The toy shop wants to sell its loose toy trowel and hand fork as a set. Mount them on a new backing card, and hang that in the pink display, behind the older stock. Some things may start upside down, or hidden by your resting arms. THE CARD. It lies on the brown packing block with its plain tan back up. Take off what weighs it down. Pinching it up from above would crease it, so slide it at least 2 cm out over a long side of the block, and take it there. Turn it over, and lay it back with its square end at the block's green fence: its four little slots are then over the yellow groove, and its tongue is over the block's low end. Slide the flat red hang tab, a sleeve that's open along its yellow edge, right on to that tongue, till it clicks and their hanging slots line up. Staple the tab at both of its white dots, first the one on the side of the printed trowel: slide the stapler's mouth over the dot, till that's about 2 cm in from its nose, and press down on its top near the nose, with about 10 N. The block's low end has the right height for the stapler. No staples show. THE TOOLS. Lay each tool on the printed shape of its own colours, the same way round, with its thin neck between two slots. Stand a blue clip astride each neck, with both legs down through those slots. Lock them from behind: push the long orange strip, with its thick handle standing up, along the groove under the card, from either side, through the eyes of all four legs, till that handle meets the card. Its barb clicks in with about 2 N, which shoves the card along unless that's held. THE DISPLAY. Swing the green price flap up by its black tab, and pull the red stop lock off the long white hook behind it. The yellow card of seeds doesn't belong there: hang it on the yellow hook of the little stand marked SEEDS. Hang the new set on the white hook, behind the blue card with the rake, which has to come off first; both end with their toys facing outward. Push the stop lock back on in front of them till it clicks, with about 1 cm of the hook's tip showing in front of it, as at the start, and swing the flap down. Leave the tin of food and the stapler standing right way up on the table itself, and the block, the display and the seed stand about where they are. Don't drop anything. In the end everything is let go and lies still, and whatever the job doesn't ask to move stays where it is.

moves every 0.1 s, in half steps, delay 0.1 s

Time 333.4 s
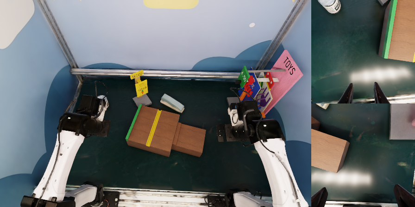C556 R578686336498593537600500504098 L440685343505593537599500486033

hold
R500498504
R500498504
R500498504
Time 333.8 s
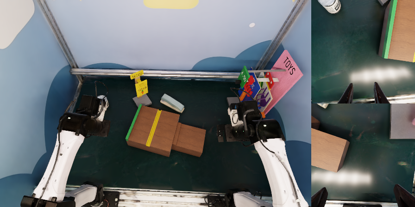C556 R578686336498593537600500504098 L440685343505593537599500486033

R500498504
hold
hold
hold
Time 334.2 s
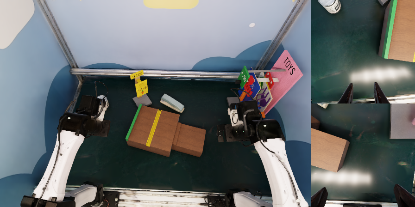C556 R578686336498593537600500504098 L440685343505593537599500486033

hold
hold
hold
hold
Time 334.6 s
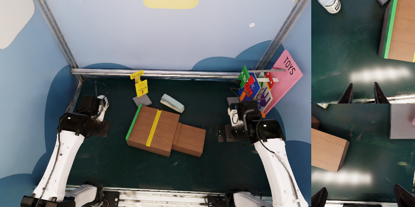C556 R578686336498593537600500504098 L440685343505593537599500486033

hold
hold
hold
hold
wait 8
done
